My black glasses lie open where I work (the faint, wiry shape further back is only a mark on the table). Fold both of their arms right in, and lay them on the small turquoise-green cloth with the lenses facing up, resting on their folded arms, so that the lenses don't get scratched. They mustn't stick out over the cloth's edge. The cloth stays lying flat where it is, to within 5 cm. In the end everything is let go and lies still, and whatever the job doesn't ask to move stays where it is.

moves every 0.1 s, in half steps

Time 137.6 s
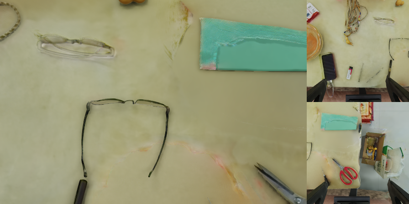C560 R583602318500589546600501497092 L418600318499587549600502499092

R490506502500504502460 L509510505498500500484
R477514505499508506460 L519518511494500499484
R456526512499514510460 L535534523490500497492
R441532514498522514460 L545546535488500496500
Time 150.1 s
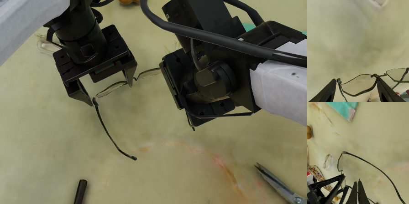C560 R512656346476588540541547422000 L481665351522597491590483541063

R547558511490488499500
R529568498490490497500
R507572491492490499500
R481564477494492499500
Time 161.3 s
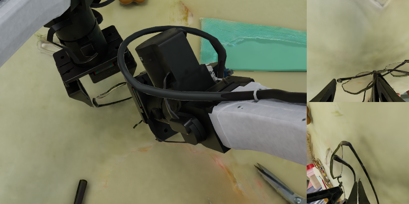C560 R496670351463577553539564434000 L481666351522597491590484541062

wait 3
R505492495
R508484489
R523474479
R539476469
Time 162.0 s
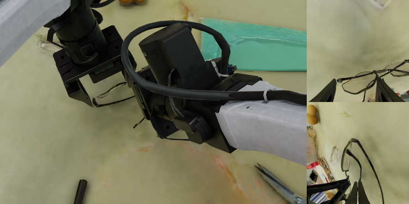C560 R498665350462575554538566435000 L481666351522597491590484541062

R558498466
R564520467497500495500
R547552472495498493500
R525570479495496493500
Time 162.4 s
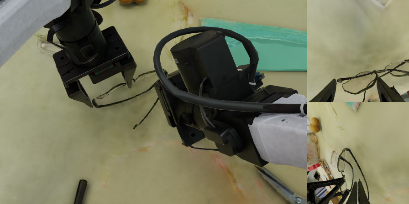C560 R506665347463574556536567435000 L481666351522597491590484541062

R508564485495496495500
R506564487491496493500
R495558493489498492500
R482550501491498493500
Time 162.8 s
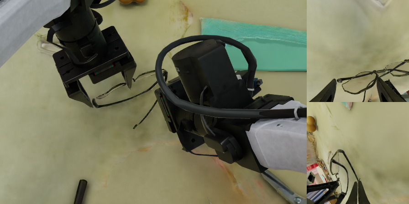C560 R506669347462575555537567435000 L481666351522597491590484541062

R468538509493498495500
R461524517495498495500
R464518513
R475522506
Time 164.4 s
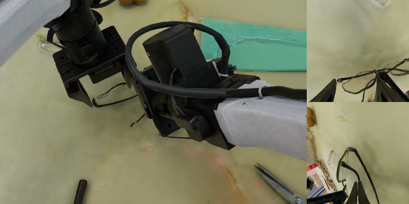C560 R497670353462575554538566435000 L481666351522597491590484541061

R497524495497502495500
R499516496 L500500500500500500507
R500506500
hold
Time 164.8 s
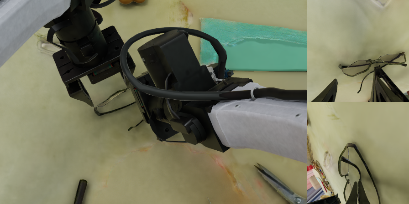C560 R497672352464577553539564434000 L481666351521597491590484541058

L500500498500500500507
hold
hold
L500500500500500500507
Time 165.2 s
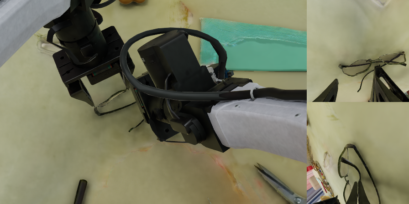C560 R497672352464577553539564433000 L481666351522597491590484541056

hold
hold
L500500500500500500507
hold
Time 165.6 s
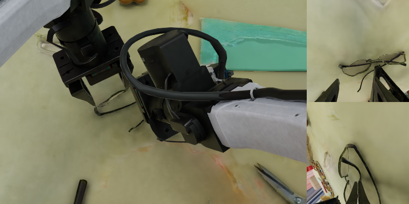C560 R497672353464577553538564434000 L481666351522597491590484541052

hold
L498500500500500500507
hold
hold
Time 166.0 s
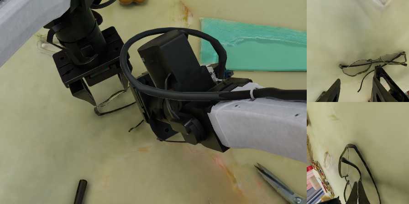C560 R497672353464577553538564434000 L481666350521597491590484541049

L500500502500500500507
hold
hold
hold
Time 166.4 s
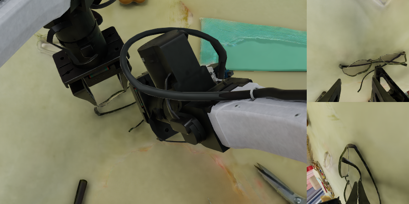C560 R497672353464577553538564434000 L481666350521597491590484541047

hold
R505494495 L500500502500500500529
R510488489 L500500502500500500529
R523476481 L500500502500498500514
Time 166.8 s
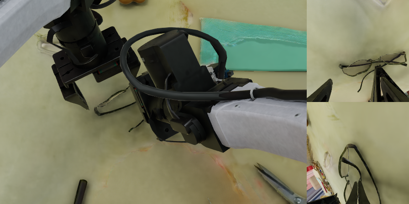C560 R497672352464577553539564434000 L481666350521597491590484541075

R534462473
R541448470 L497504506500492500500
R540440476 L493508509500488500500
R539448482 L492510511500484500500
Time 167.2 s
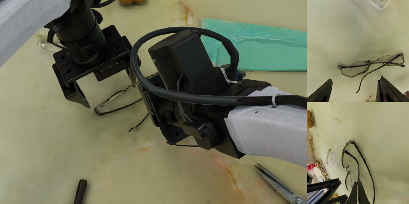C560 R501667349464577553538564434000 L481666351522597492589483542075

R537464481 L491520505498484502500
R533472483 L490526501496484501500
R527478484 L488526496494486501500
R522482489 L490524497496490501500
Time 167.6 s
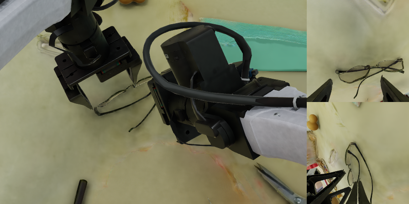C560 R504663347464577553538564434000 L481668352523597494587483546075

R516486490 L492524497496492501500
R516488490 L493526495496494501500
R516490490 L493522495496496501500
R516490490 L493524493495496503500
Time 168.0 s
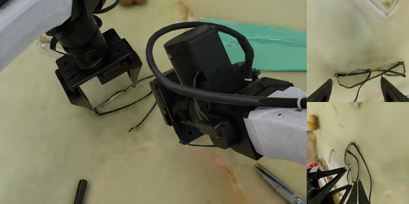C560 R505663347464577553539564434000 L481669353523597495586482547075

R511488494 L495524493495496503500
R505492497 L495524493493496503500
R503498496 L493522493494496501500
L493522493494496501500
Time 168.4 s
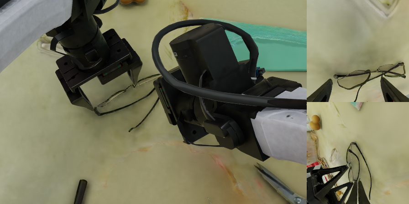C560 R506662346463576553539564434000 L482670353523597495586482548075

L495522491493496503500
L493522491493496503500
L493522491493496503500
L495520493496498501500
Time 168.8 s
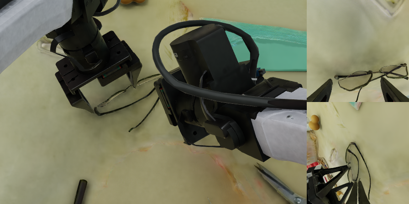C560 R506662346463577553539564434000 L481671352523597494586483549075

L497516495
L496510497
L496506497
L498506500
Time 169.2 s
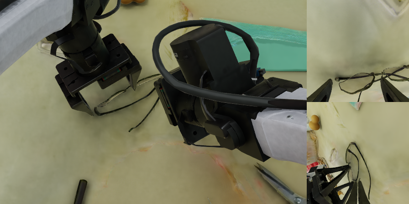C560 R506662346463577553539564434000 L481672352523597494586483549075

L498506500
L498504500
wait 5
L496504501
L493506503
L493506503
L496504501
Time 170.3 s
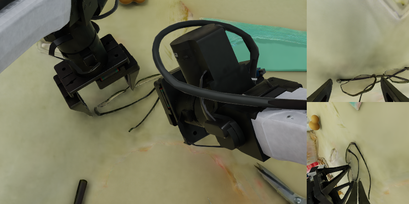C560 R506662346463577553539564434000 L480672352523597494585483550075

L500504500
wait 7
L500502500498502502495
L500502500498500502495
L500502500500500500492
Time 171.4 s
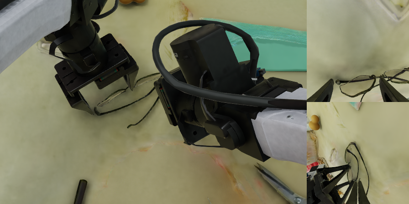C560 R506662346463577553539564434000 L480673352523597494585483549070

L500502498500500500492
L499502496498500502492
L501502496498500502492
L501502496498500500492
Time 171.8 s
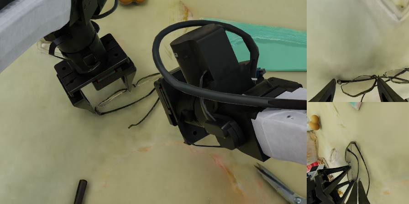C560 R506662346463577553539564434000 L480673352523597494585483549063

L502502498500500500492
L500502498500500500495
L501502496498500502506
hold
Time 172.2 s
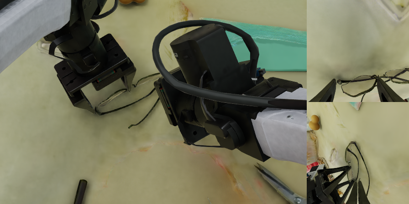C560 R506662346463577553539564434000 L480673352523597494585483549063

hold
R500508502 L500494500
R500514502 L500488500
R502528502 L500474500
R501540504 L500462502
R504540503 L501462508
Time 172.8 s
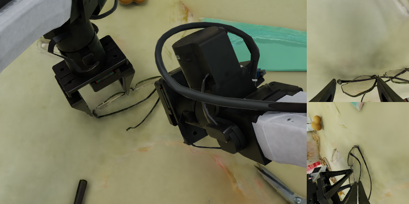C560 R506662347462575555538566435000 L480672350521597490585486550063

R504548501495500495500 L504462517508500497500
R502552500495500495500 L506462517511500496500
R502552500494500497500 L506462515511500496500
R502548498495498495500 L506464515509500495500
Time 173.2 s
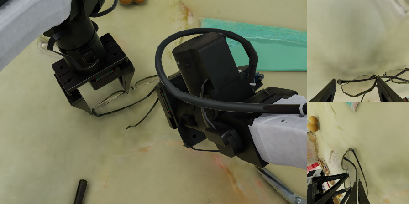C560 R506666347463575555538566435000 L480671350521597489586487550063

R498542500495498495500 L508464515509500495500
R493538503 L508464515511500496500
R491538507 L508466515511500496500
R487532508 L506468513508500497500
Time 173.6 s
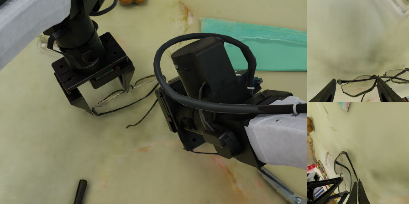C560 R506669347464576553538564434000 L480670351521597490586487550063

R482524510 L506468513508500497500
R482514512 L506470513509500495500
R482508512 L505476509507500497500
R484506512 L503480505
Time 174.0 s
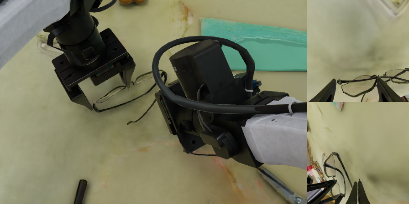C560 R506671347464577552539563433000 L480669352522597491585486550063

R484506512 L503480507506500499500
R484506512 L501482504
R482506512 L501484504
R489506508 L500486502
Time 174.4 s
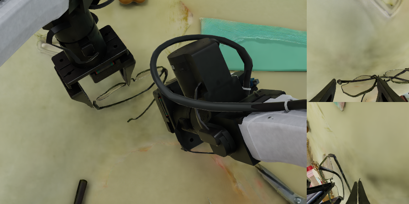C560 R506671348464577553539564433000 L480667352522597493585484550063

R493502505 L500492502
R494500501
R494500501
hold
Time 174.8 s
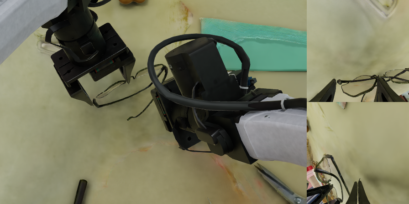C560 R505672349464577553539564434000 L480666352522597493585484550063

hold
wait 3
R498500502
R493500503
R491500505
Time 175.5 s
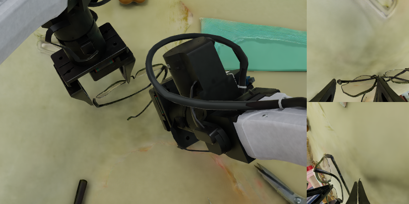C560 R504672349464577553539564434000 L480666352522597493585484550063

R493500503
R493500503
R493502503
R493504503
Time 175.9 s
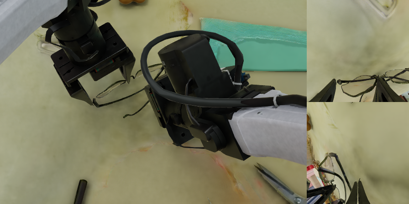C560 R502671350463576554539565435000 L480666352522597493585484550063

R494506501
R496506499
R496504501
R498504500
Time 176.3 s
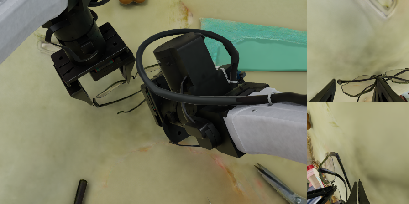C560 R501671351463576554540565435000 L480666352522597493585484550063

R500504498
R503504496
R503506496
R500504498
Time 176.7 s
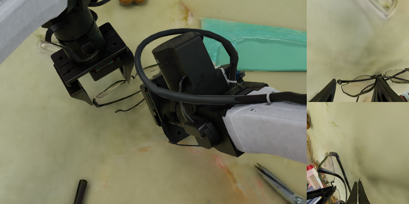C560 R501671351464576553540564435000 L480666352522597493585484550063

R500502498
hold
hold
hold
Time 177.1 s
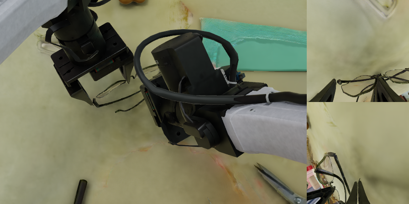C560 R501672351464577553539564434000 L480666352522597493585484550063

hold
R498500502
R495500505
R493500507
R495502507
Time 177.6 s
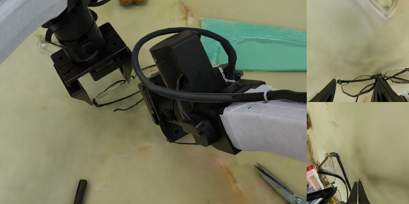C560 R500671352464577553539564434000 L480666352522597493585484550063

R495502505
R493502505
R493502507
R493502507
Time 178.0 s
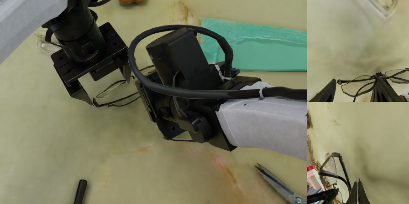C560 R499671353464577553539564434000 L480666352522597493585484550063

R493502507
R493502505
R495502503
hold
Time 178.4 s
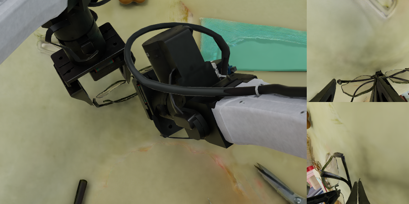C560 R498671354464577553539564434000 L480666352522597493585484550063

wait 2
R500502502
R499502504
R497502504
R497502504
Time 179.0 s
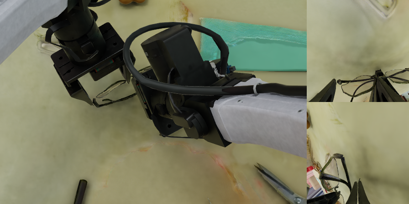C560 R498672354464577553539564434000 L480666352522597493585484550063

R497500504
R497500506
R497500506
R497500504
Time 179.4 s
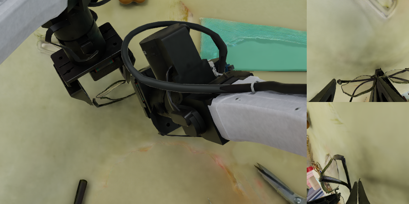C560 R497672355464577553539564434000 L480666352522597494585484550063

R497500506
R497498506
R497498506
R497496504
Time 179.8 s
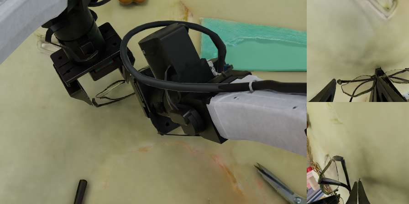C560 R497673355464577552539563433000 L480666353521597494585484550063

R497496504
R497494504
R497496504
R497496504
R497496504
R500496502
R500496502
R500496502
R500496502
R500496502
R500496502
R500496502
R500496502
R500496502
hold
hold
R500496502
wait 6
R503494496
R505492491
R511484477
R517476464
R519456450
R517446440
